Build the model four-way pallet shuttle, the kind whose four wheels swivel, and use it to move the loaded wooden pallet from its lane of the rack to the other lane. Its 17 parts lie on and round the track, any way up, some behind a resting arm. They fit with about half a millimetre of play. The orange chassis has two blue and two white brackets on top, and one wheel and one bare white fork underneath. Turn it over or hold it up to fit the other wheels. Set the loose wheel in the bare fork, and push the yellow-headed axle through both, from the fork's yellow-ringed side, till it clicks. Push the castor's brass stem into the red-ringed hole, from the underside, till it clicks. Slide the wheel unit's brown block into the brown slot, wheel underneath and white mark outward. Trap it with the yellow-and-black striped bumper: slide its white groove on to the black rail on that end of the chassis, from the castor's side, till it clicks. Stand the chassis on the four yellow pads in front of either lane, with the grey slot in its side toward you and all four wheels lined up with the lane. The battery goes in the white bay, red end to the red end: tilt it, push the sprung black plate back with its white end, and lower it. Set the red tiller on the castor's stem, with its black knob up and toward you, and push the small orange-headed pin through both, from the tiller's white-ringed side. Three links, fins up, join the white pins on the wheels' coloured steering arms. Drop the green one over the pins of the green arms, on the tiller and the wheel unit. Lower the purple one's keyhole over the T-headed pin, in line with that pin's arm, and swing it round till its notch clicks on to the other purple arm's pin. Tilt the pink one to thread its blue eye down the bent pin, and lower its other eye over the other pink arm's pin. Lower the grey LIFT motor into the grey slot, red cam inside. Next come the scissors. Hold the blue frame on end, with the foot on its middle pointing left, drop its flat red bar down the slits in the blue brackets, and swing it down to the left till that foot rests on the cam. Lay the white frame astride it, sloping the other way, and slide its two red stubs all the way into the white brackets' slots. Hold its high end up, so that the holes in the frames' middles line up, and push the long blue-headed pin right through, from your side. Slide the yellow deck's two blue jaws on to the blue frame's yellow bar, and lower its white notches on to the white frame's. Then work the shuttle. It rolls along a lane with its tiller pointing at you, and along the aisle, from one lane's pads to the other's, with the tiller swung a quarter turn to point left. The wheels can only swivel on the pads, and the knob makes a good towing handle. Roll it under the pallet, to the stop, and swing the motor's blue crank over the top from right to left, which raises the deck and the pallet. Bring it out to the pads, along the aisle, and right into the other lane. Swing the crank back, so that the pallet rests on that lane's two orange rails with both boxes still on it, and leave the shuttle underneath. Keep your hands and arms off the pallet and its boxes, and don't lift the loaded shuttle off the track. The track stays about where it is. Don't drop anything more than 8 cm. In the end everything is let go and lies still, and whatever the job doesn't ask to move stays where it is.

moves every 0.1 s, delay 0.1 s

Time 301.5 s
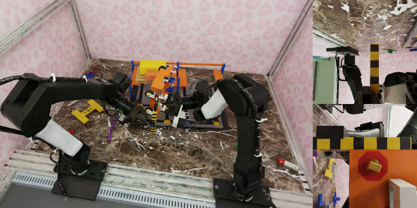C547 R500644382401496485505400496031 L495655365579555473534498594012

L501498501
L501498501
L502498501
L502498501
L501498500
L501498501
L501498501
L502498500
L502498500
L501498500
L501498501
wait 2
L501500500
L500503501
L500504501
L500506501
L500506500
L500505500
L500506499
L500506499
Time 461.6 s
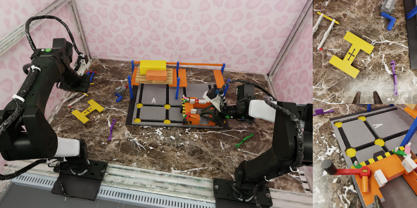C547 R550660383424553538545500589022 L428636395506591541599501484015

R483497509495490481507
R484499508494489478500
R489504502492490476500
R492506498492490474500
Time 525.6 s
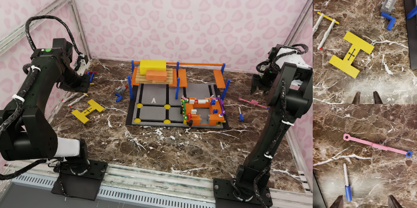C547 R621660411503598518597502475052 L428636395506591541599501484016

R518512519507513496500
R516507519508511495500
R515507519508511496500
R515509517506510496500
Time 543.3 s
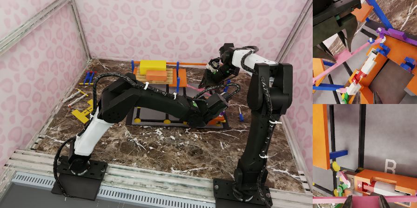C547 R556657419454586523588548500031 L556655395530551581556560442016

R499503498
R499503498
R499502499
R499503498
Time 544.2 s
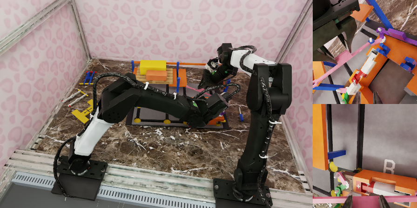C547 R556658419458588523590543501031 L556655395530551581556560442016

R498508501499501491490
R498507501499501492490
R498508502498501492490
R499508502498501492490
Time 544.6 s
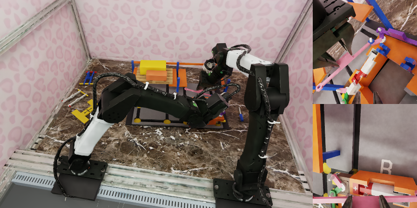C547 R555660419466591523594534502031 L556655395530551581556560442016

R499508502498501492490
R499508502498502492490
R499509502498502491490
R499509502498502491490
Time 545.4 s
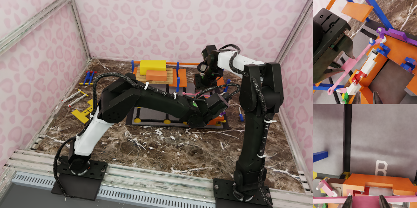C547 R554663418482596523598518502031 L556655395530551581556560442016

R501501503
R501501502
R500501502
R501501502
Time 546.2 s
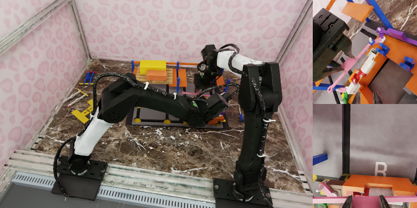C547 R554663419482596523598518500031 L556655395530551581556560442016

hold
R499501499499500498490
R499501499499500497490
R499502499499500495490
R499502499500500495490
R500502500500500496490
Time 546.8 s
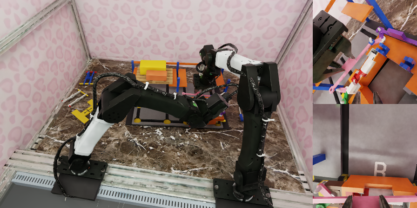C547 R553664419486597522599514501031 L556655395530551581556560442016

hold
R500500500500501498490
R500500500
R500501500500501498490
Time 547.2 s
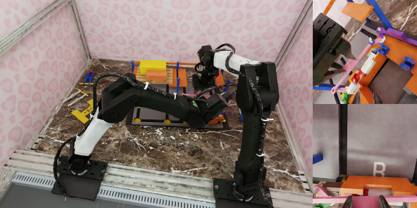C547 R553665419489597522599511501031 L556655395530551581556560442016

R500500500500501498490
R500500500500501497490
R500501499
hold
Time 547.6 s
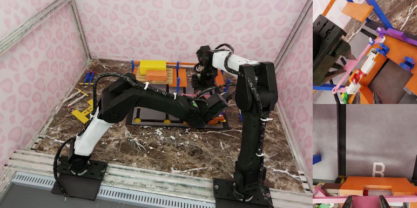C547 R553665419491597522600509500031 L556655395530551581556560442016

R500500499500500498490
R500500499
R500501499500500497490
R500501500500500497490
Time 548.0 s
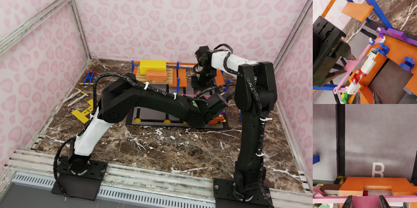C547 R553665419493597522600507500031 L556655395530551581555560442016

R501501500500500496490
R501501500500500497490
R501501499500500497490
hold
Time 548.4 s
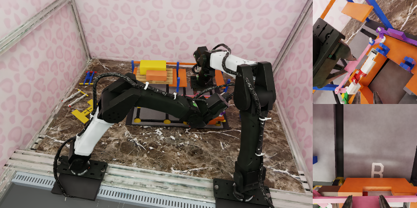C547 R553666419496598522600505500031 L556655395530551581555560442016

hold
hold
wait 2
R500500499500500497490
R500501499500499496490
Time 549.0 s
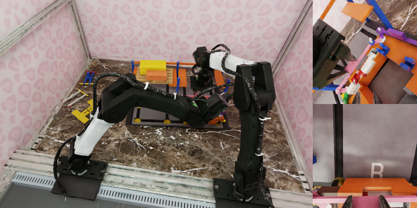C547 R553666419497598522600503500031 L556655395530551581555560442016

R500501499500499496490
hold
hold
hold
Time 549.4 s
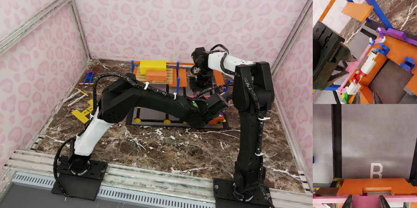C547 R553667419499598522600501500031 L556655395530551581555560442016

R499499500500500500514
R499499500500500500513
R499499500500500500511
hold
R503498503
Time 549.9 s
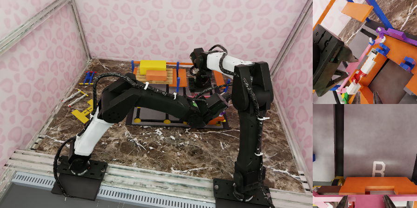C547 R552667418500598521600500501041 L556655395530551581555560442016

R503497503
R504488501
R504479498
R503467495
R502459492
R502464492
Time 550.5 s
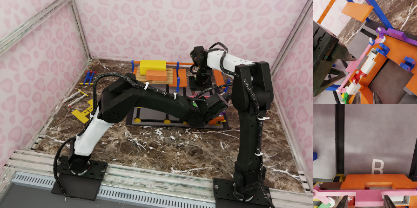C547 R552664418500598520600500501041 L556655395530551581555560442016

R503472493
R503481494
R503486496
R502486498503500501500
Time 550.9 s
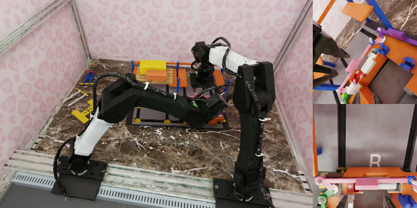C547 R552659417500598519600500501041 L556655395530551581555560442016

R502486499503500501500
R501487499503500501500
R501491499
R500497500
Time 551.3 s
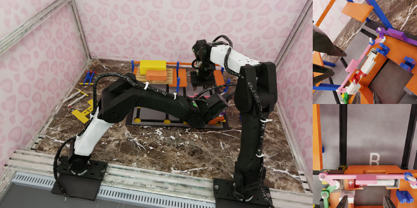C547 R552656416499598522600500501041 L556655395530551581555560442016

hold
R500503499
R500503499
R500503500
R500503499
R500503500
R500503500
R500503500
R500503500
R500503500
R500503500
R500503499
R500502499
R501503500
R501502500
R500502500
R511496496500501500500 L491494493500500500520
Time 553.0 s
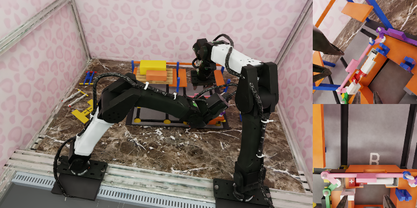C547 R552655416499597522600501501041 L556655395530551581555560442016

R523489492501502500500 L481488485500501500520
R532483487502503501500 L468483481500500500511
R535473485505502501500 L461472478
R532467485506501501500 L462464479501499495500
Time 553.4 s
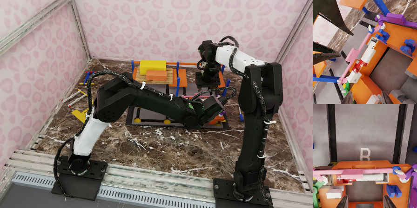C547 R559656414500598520600500498041 L550656391528553580552562441035

R529469483506500501500 L459468489500497496500
R528475480505500501500 L455476498498496498500
R529480476503500501500 L451483503497495500500
R520484483 L461489503497496500500
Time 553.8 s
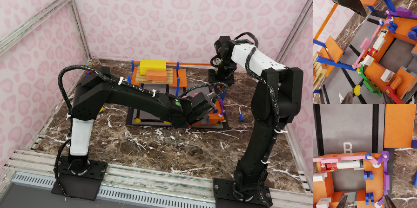C547 R570648408500597525600501494041 L539647387530553580553560440035

R519483482504499500500 L462491508495496500500
R520484479504499500500 L461493511493497500500
R525483473504500500500 L454494513491497502500
R519482482505500500500 L465494509492498501500
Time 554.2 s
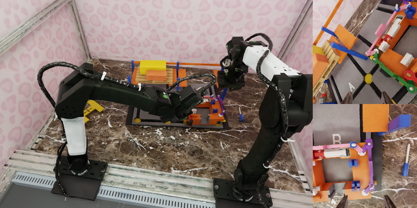C547 R577644402500596527600502493041 L527644390525556579554559440035

R518484480504500500500 L466495507491498501500
R517487476504500500500 L463499506490498502500
R520489470503500500500 L456500507488498502500
R517488477503500500500 L463500505490498501500
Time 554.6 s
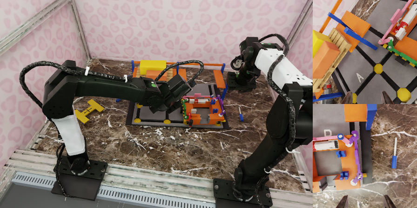C547 R585641395501595530600502490041 L517642395522562575556555438035

R515488477504500499500 L463499502489499501500
R514491473504499499500 L462502499488499502500
R516493466504500499500 L455503499486499502500
R513491475504500499500 L463502498489499501500
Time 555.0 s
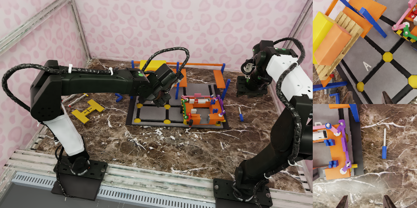C547 R591638386502595533599502488041 L505640398518569570559549436035

R510492478504500499500 L463502493488499501500
R508497478503499499500 L462504489487499501500
R509500473503500499500 L455504489485499500500
R507497480503500499500 L463504490488499500500
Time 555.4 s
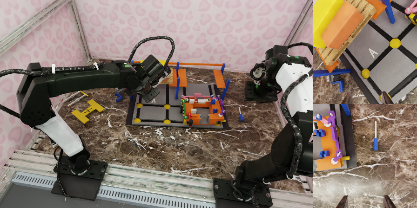C547 R595637378504593536599501485041 L493638399516576563562542434035

R504496484504499499500 L465504486488499499500
R503498487503498499500 L464506481486499498500
R504501484503499499500 L457506479484498498500
R503498489 L466505483487498498500
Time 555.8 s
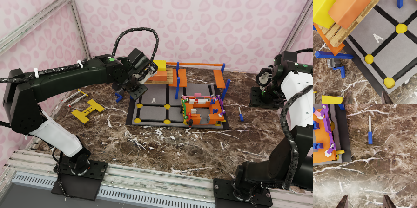C547 R597637371506592538599500484041 L481637398514582556567534433035

R501498490 L468508482486497495500
R501499490502499499500 L466512482484496492500
R501501491 L470512484486496492500
R500500494 L478514498490495488500
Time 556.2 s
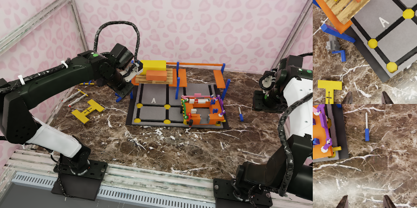C547 R599637367508592539599499483041 L469637396514587547574522436035

R499498499 L488518511493495485500
L494519515495495486500
L498516525500496486500
L502514532504497486500
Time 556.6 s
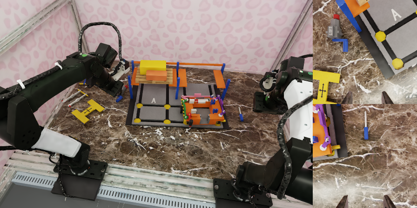C547 R599637367508592540599499483041 L461642399519589542582509444035

L500516539506496486500
L501511531506497489500
L500509531508498489500
L496508534509498488500
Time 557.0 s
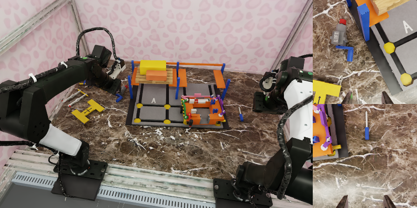C547 R598637367507591540599499484041 L458647409523586546587503451035

L489513540510496488500
L494510531508498490500
L493507529510499490500
L490505531512499490500
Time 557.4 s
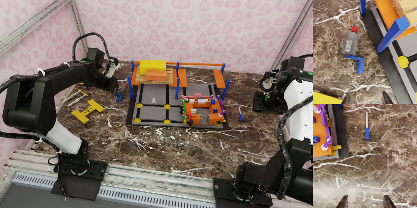C547 R598636367507591540599499484041 L453652418526582552590498457035

L482510535513497490500
L488508527511499492500
L489507527514500492500
L487506529517501491500
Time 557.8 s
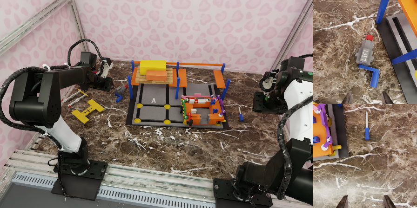C547 R598636367507591540599499484041 L446657426528576559593494463035

L484508528516501491500
L486510526518502491500
L491507526522505491500
L498506521525508492500
